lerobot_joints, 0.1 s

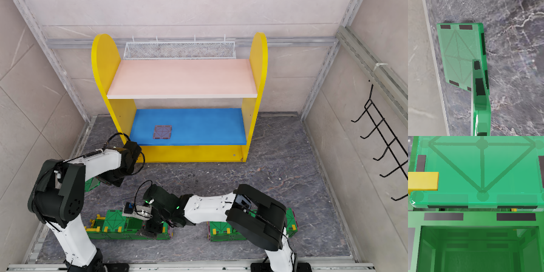R joints 66 113 66 1 -17 -16, 159 175 77, 1 74 -67, 100 -1 0, 81. L joints -12 107 64 -50 -50 -3, 328 363 87, 14 75 -65, -13 -64 -76, 6. Camera -123 -52 888, 64 0 -77, -1 -100 -1
{"right_j1.pos": 66.0, "right_j2.pos": 113.3, "right_j3.pos": 66.5, "right_j4.pos": 1.5, "right_j5.pos": -17.3, "right_j6.pos": -15.9, "right_grip.pos": 87, "left_j1.pos": -12.3, "left_j2.pos": 107.5, "left_j3.pos": 63.8, "left_j4.pos": -49.8, "left_j5.pos": -50.4, "left_j6.pos": -2.6, "left_grip.pos": 6}

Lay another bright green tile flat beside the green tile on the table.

{"right_j1.pos": 66.0, "right_j2.pos": 113.2, "right_j3.pos": 66.4, "right_j4.pos": 2.0, "right_j5.pos": -17.8, "right_j6.pos": -16.1, "right_grip.pos": 73, "left_j1.pos": -12.0, "left_j2.pos": 112.3, "left_j3.pos": 59.7, "left_j4.pos": -35.8, "left_j5.pos": -55.4, "left_j6.pos": -6.8, "left_grip.pos": 0}
